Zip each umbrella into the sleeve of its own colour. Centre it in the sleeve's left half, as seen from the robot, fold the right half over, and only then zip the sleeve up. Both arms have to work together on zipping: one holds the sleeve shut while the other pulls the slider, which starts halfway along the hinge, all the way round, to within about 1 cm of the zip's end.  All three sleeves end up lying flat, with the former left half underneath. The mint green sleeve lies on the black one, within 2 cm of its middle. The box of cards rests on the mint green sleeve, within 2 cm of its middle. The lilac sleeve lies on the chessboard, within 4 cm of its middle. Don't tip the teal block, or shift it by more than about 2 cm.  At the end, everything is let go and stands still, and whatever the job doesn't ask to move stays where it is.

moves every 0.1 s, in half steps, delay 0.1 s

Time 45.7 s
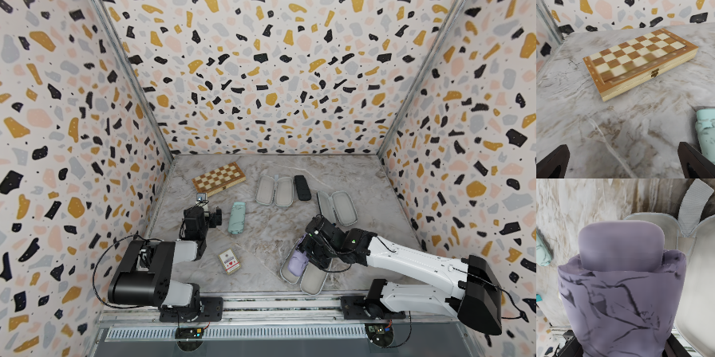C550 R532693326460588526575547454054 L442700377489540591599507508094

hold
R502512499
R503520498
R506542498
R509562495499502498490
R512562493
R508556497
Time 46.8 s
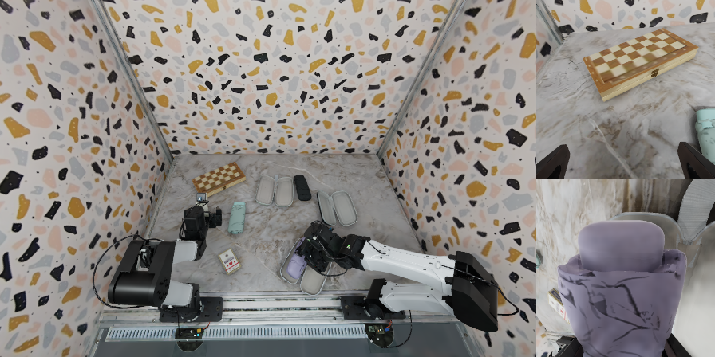C550 R532701327459587527575549455054 L442700377489540591599507508094

R501542502
R503540498
R504538499
R504536499
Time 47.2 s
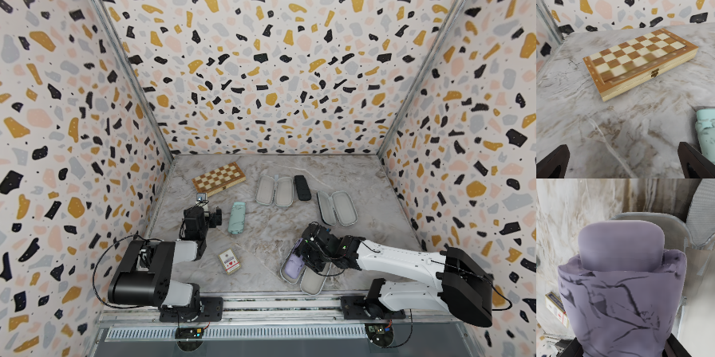C550 R530704328459587527575549455054 L442700377489540591599507508094

R504538499
R506536495496502495490
R509530493496502495490
R512526493496502495490
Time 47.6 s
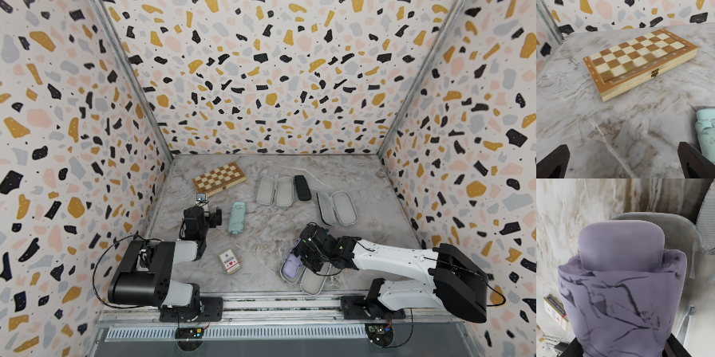C550 R529706328459587527574549455054 L442700377489540591599507508094

R515524493496502495490
R515526493496502495490
R515526490495502494490
R514522492495502494490
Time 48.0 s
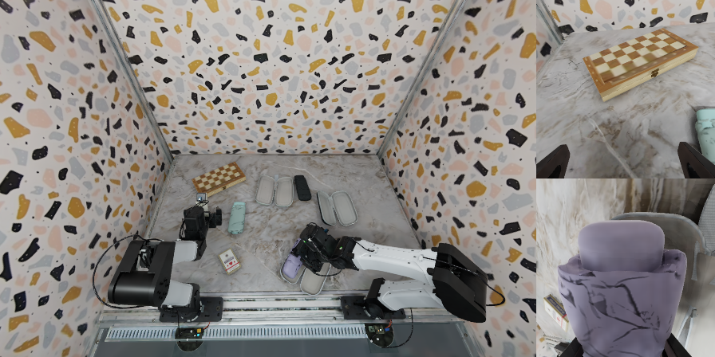C550 R529707328459587527574549455054 L442700377489540591599507508094

R508512494
R504506499
R503504498
hold
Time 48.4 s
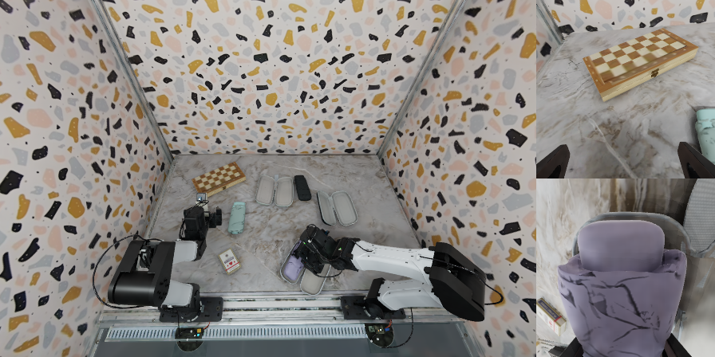C550 R530709328460588526575547454054 L442700377489540591599507508094

hold
hold
hold
R502500499500500500514
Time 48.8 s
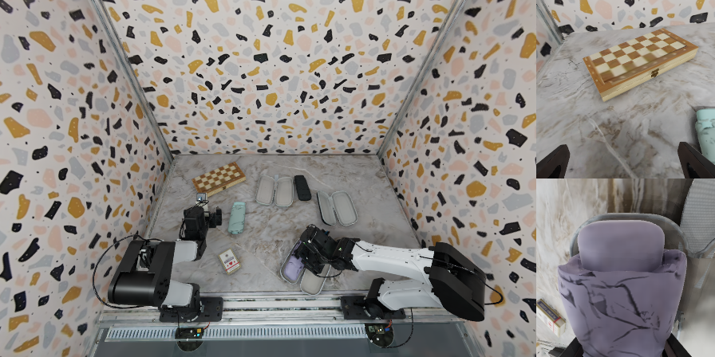C550 R531709328461588526575547453054 L442700377489540591599507508094

R502498499500500500512
R502498499500500500511
R502496499
R511490494
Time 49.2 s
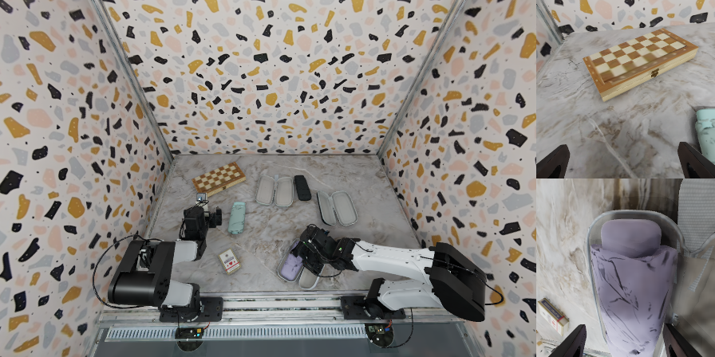C550 R530709328459587527574549454066 L442700377489540591599507508094

R514478492
R519456488
R522438486
R526418482495498494506
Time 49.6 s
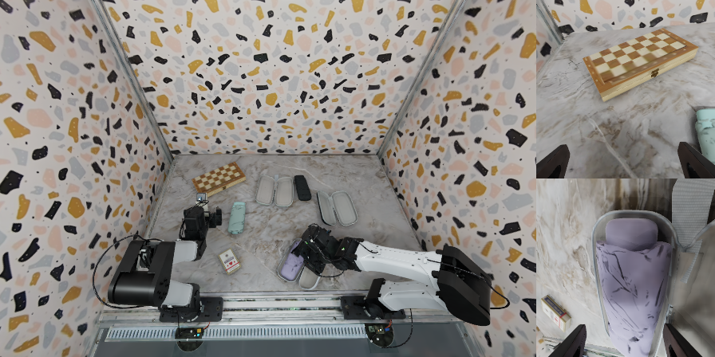C550 R531706328459587527574549454066 L442700377489540591599507508094

R536414474494498489506
R561420457488498481516
R582428443483498475513
R587460442483498475515
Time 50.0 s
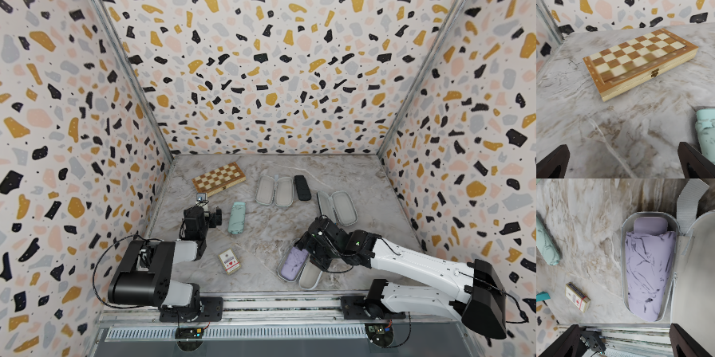C550 R532691327458586529573551454077 L442700377489540591599507508094

R580488447484498477508
R568510454486498478500
R554514462488498481500
R544512468490498485500
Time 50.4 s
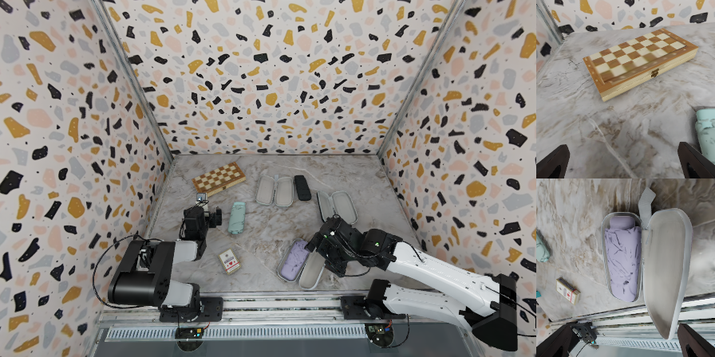C550 R542685321463590525576544452091 L442700377489540591599507508094

R534510476493498488500
R531512478494498489500
R532514480494498489500
R532514480494498489500
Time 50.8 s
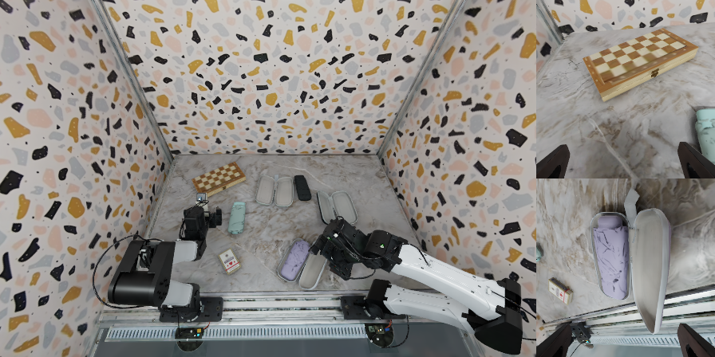C550 R545685318466591523577541451091 L442700377489540591599507508094

R533514477494498489500
R526514482495496491500
R523514484495496491500
R519512488494498492500
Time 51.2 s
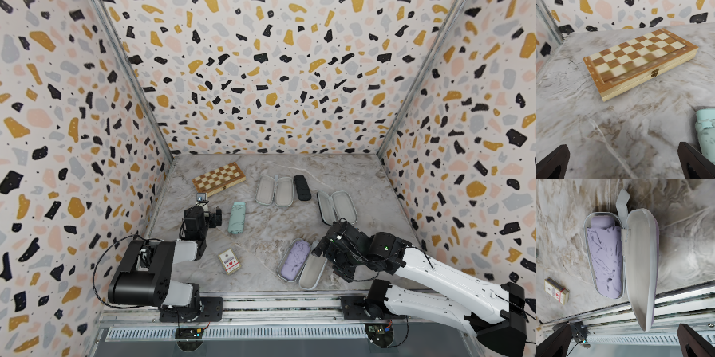C550 R548685317467592523577540451091 L442700377489540591599507508094

R517510489494498492500
R516510488495498494500
R514510489495496494500
R513508490495496494500
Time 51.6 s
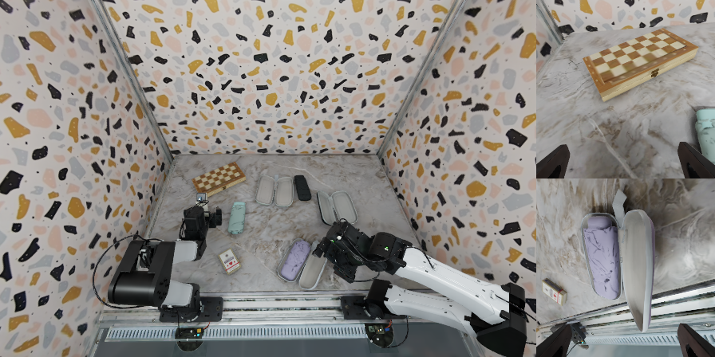C550 R548686316468592522578539451091 L442700377489540591599507508094

R508506491
R503504495
R499502496
hold
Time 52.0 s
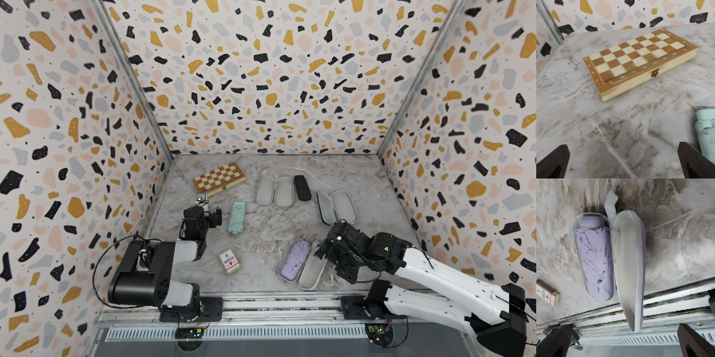C550 R550687315470593521579536451091 L442700377489540591599507508094

hold
hold
hold
R494510505
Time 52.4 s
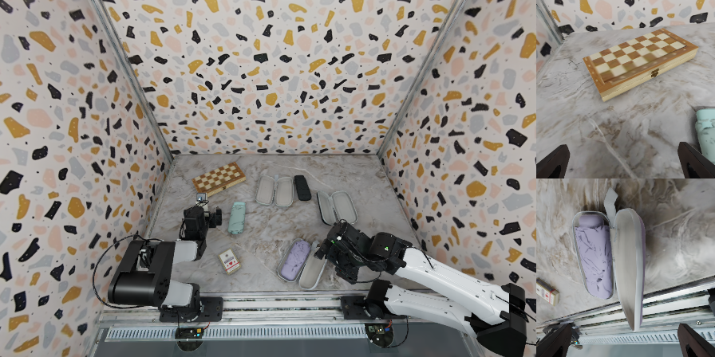C550 R550687315470593520580536451091 L442700377489540591599507508094

R489520509501502502500
R486546511504502505500
R481562515506502508500
R478574517509504511500
R472570522511504514500
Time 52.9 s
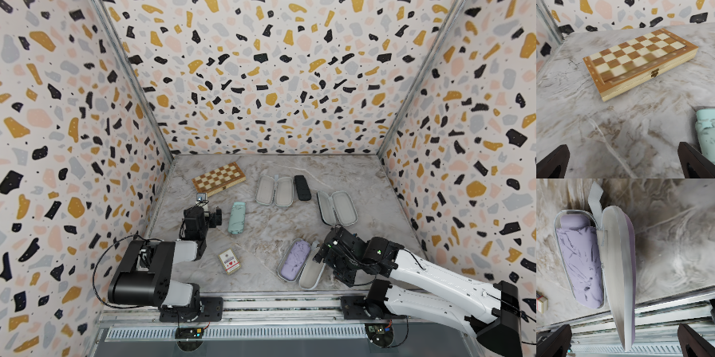C550 R550696315471594519580534451091 L442700377489540591599507508094

R453532534511504514500
R437498547510504513500
R427458552505502506500
R427430552503502500500
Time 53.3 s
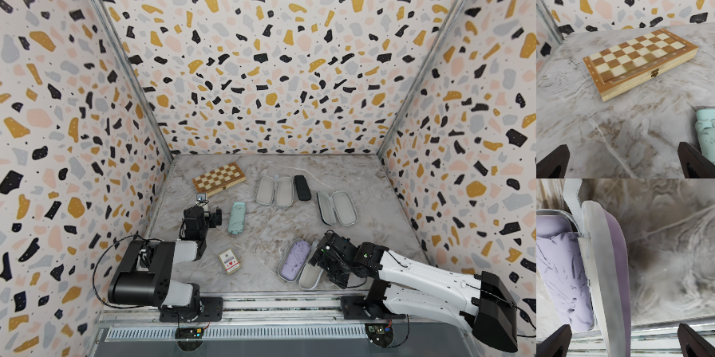C550 R547706317473594518580533450091 L442700377489540591599507508094

R424422552498502494500
R430432547492502483500
R436464545487504477500
R436482545487504477500
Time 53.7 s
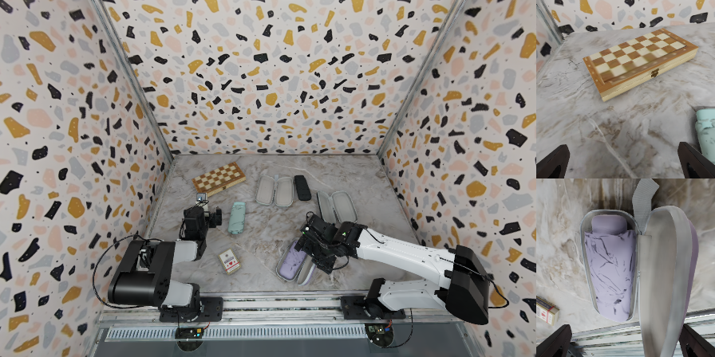C550 R535696325477596514582527450091 L442700377489540591599507508094

R442506543490504480500
R448518538492504483500
R465516527496504488500
R472516522499502493500
